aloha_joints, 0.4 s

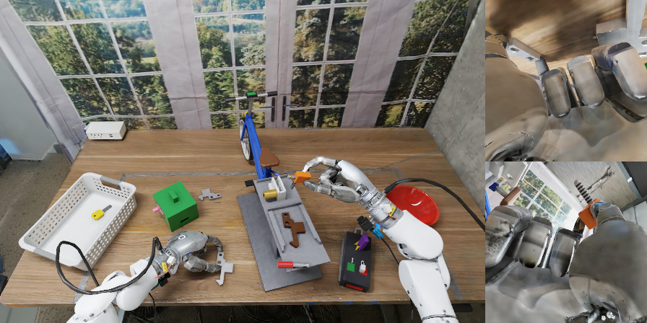R joints -55 -20 1 -94 18 24 45, 509 -86 317, -13 99 -3, -98 -13 -13, 12, tips -33 -155 235, -33 -176 236, -11 -149 138, 9 -149 135, 27 -154 126. L joints 72 47 16 -105 30 -7 -6, 451 134 9, 3 -51 -86, 100 2 2, 40, tips -56 143 234, -55 193 234, -27 152 133, -6 155 129, 17 164 122. Camera 30 38 850, 70 4 -71, 5 -100 0
[1.251, 0.826, 0.281, -1.834, 0.524, -0.126, -0.102, 0.42, -0.056, 0.143, 0.234, -0.055, 0.193, 0.234, -0.027, 0.152, 0.133, -0.006, 0.155, 0.129, 0.017, 0.164, 0.122, -0.967, -0.342, 0.026, -1.637, 0.309, 0.412, 0.794, 0.13, -0.033, -0.155, 0.235, -0.033, -0.176, 0.236, -0.011, -0.149, 0.138, 0.009, -0.149, 0.135, 0.027, -0.154, 0.126]

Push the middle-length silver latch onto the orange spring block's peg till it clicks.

[1.280, 0.852, 0.237, -1.915, 0.501, -0.079, -0.150, 0.00, -0.056, 0.143, 0.234, -0.055, 0.193, 0.234, -0.027, 0.152, 0.133, -0.006, 0.155, 0.129, 0.017, 0.164, 0.122, -0.967, -0.342, 0.026, -1.637, 0.310, 0.412, 0.794, 0.00, -0.033, -0.154, 0.235, -0.033, -0.176, 0.236, -0.011, -0.149, 0.138, 0.009, -0.149, 0.135, 0.027, -0.154, 0.126]
